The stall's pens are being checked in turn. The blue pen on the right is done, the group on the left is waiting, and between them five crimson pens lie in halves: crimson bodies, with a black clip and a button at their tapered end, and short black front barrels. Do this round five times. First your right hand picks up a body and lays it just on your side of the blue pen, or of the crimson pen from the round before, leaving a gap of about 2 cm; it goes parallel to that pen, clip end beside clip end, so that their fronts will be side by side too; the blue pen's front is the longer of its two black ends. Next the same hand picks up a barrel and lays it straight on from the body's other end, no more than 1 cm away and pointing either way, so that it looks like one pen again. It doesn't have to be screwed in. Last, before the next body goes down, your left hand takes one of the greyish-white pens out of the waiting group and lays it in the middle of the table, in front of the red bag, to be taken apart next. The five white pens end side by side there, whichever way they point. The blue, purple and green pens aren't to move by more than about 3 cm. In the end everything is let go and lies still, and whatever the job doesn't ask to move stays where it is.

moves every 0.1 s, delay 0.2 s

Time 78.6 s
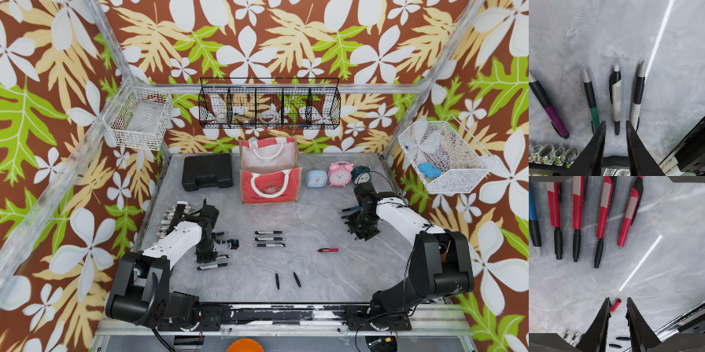C551 R580711341499600499558499419023 L451719325500600500517500401022

R429497460500462499505
R430498461500463498505
R430498461500464498500
R429498465500465498500
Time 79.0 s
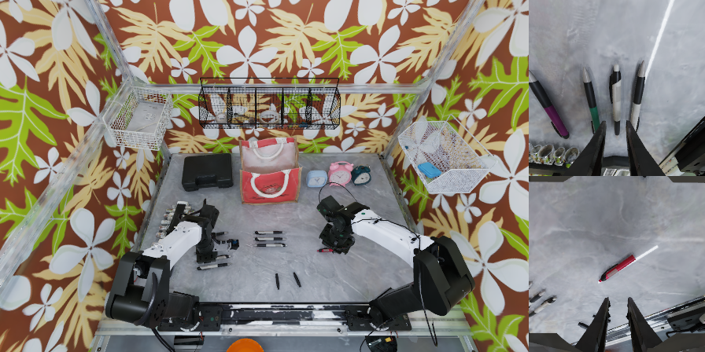C551 R555711326499600498588500452027 L451719325500600500517500401022

R427497467501466499500
R427496467501467499500
R433499469501472499500
R439503472501476499500
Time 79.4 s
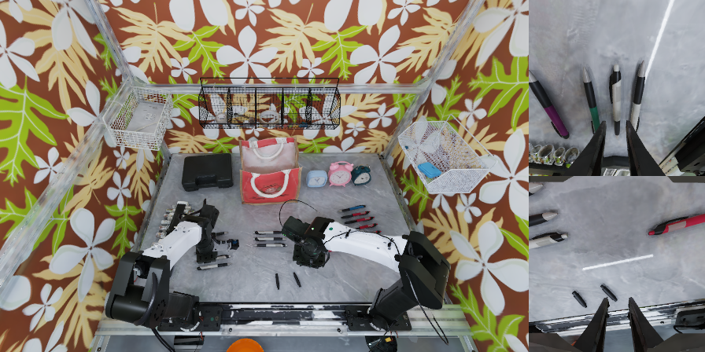C551 R531711313500600498599499489027 L451719325500600500517500401022

R458509480501484498500
R472513486501490498500
R487515493501494499500
R491515498502497500500
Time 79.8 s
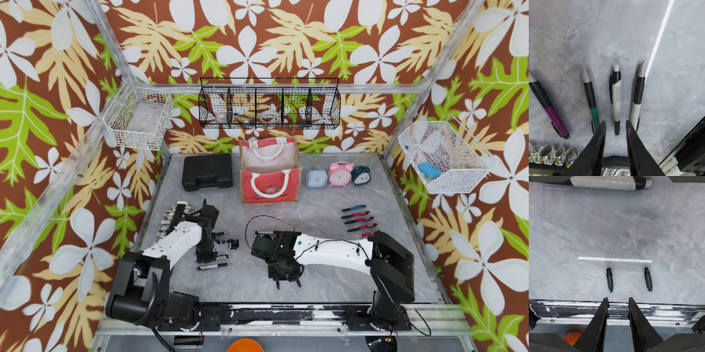C551 R515714305502600497600498509027 L451719325500600500517500401022

R493511500502497501500
R496511499501497500500
R498509498501497499500
R499507498
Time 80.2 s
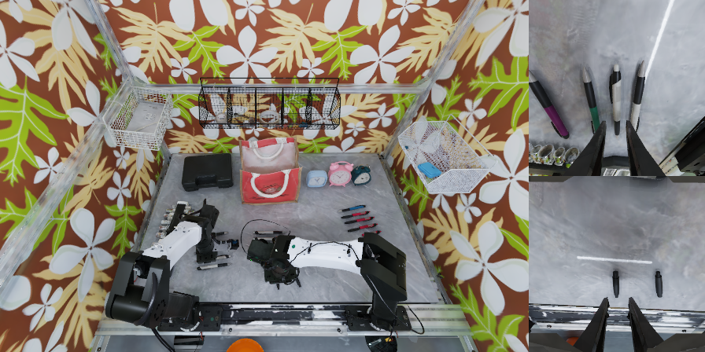C551 R514717305501600498600499509028 L451719325500600500517500401022

R499505498
R500504497501497499500
R500504497501497499500
R500504497501497498500
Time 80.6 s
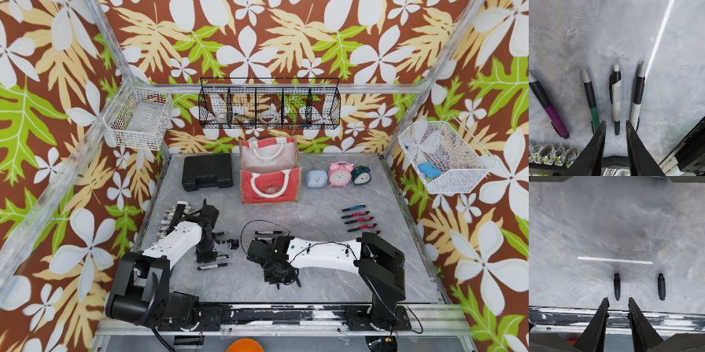C551 R513718305500600498600500509028 L451719325500600500517500401022

R500503498
R500502499
hold
hold
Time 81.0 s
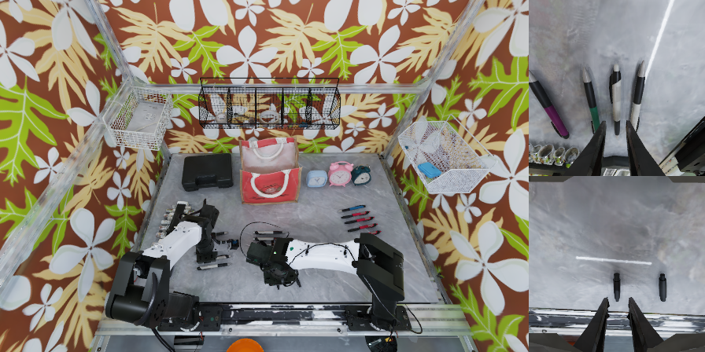C551 R513719304502600499599498511028 L451719325500600500517500401022

hold
hold
hold
hold
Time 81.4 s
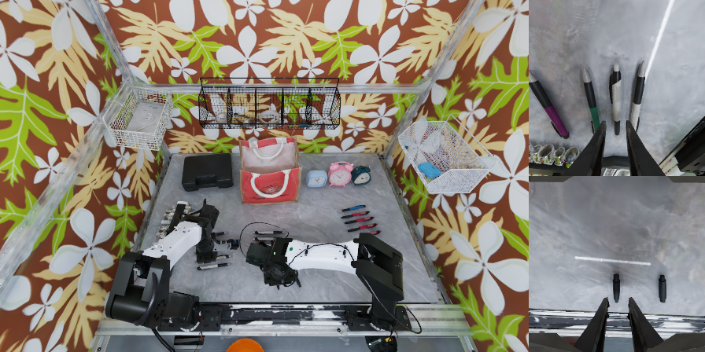C551 R513719304502600499599498512028 L451719325500600500517500401022

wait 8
R498506500
R496512500
R497515500
R497516500
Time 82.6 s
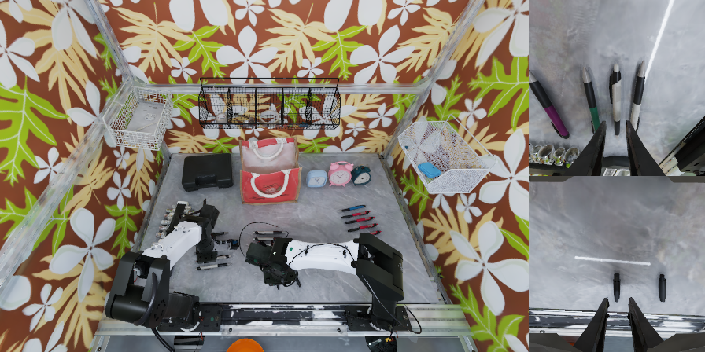C551 R513719304503600499599497512028 L451719325500600500517500401022

R498514500
R501514500
R502514499
R502514499
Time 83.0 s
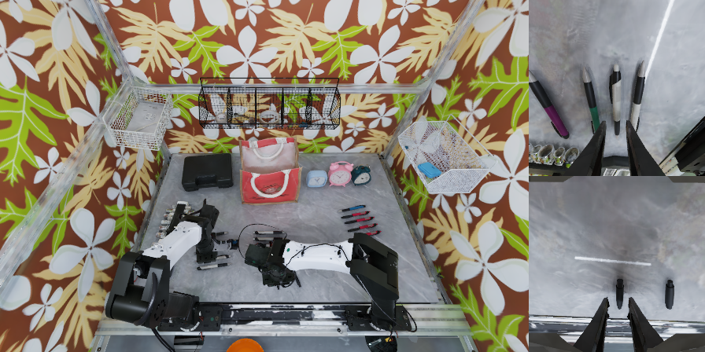C551 R512722304502600499599498512028 L451719325500600500517500401022

R502513499
R503514499
R503512499500500500478
R502510499500500500478
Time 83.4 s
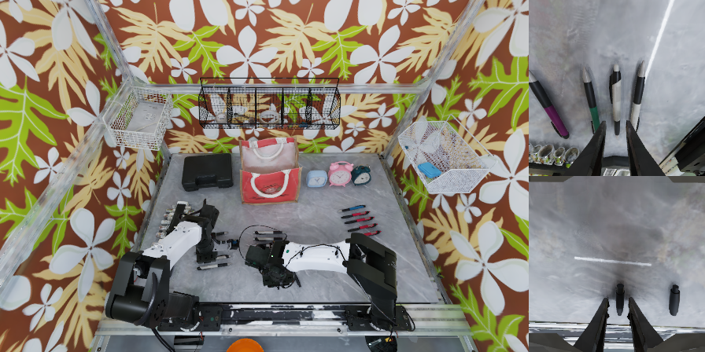C551 R512725304502600499599498512028 L451719325500600500517500401022

R504503499499501500490
R505497499
R506483499
R507470500
